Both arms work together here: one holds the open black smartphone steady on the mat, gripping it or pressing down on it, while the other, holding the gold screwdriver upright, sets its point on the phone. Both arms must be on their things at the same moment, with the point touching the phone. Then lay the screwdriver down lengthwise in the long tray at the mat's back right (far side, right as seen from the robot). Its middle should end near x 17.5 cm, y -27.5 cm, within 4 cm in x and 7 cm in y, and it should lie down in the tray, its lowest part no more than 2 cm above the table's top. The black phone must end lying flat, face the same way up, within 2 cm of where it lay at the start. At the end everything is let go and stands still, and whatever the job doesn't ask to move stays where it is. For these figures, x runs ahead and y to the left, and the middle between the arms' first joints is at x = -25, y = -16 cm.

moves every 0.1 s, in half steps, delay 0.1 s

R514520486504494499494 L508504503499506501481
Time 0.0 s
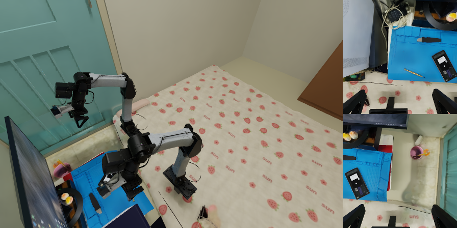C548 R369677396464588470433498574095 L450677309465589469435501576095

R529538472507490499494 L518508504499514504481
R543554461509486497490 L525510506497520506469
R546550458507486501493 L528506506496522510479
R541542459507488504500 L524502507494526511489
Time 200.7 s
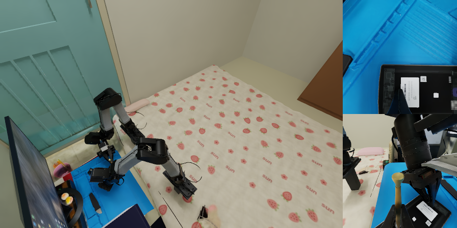C548 R415730360553514416416500446009 L404745342450585517533500594000

R494504500 L509516494
R494506500 L510520493496498496500
R496506501 L510524493497498494500
R494504500 L510524493497498494500
R494504500 L511524494497498494500
R494506500 L513524496497498494500
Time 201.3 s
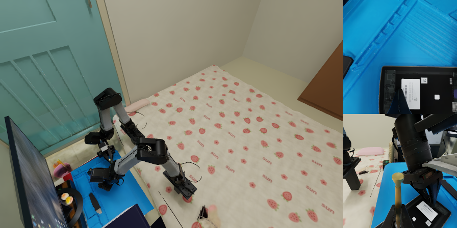C548 R415730360553514416416500446009 L404745342449584517533501594000

R494506500 L514524494497498494500
R494494500 L518502493496496493500
R493484499504504501492 L524478490497496491500
R492482497507504504492 L538454482497490491500
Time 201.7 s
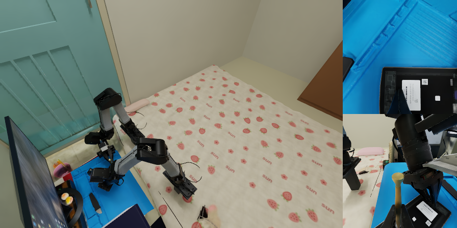C548 R415730360553515416415500447009 L403745342449584517533501594000

R490480496508504509492 L551430472497484491500
R489480494507502510492 L551410466497482497500
R492478494501500510492 L540424466497482500500
R492476494501498513492 L550440462499482499500
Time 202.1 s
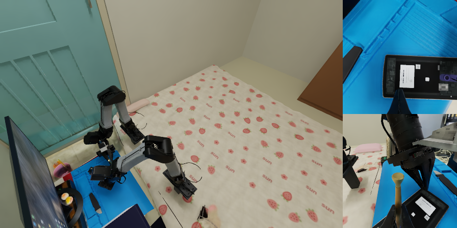C548 R414730360550521416414503450009 L409736340450585515530501595000

R492472491501498516492 L561450459499482496500
R490468490503498517492 L574446452499480496500
R492468491501498516492 L561454462497484497500
R490468490503498517492 L565460464497486497540
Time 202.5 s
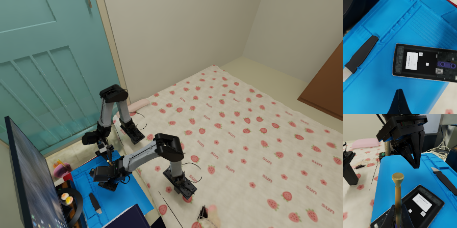C548 R412730360548528417413502451009 L416728335449585511523501597000

R489466489506498520492 L572468462499486496540
R486462486505498523492 L585466453500484494540
R489462489503498520492 L568468464499488496540
R485464487507498521492 L567470468500492497540
